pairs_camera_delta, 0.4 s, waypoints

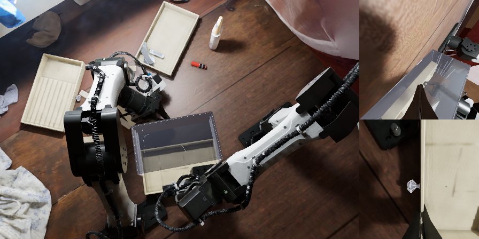R 56 191 797, -18 25 95, -15 -96 23, 3. L -37 2 817, 75 43 50, 63 -25 -73, 0. Camera 856, 0 -19 -98

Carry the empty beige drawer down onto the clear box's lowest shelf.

R: position x=+0 y=-2 z=+14 rotation rx=+2.4 ry=-0.7 rz=+1.2 grip=-3 | L: position x=+0 y=+0 z=-1 rotation rx=+0.7 ry=-0.1 rz=+0.0
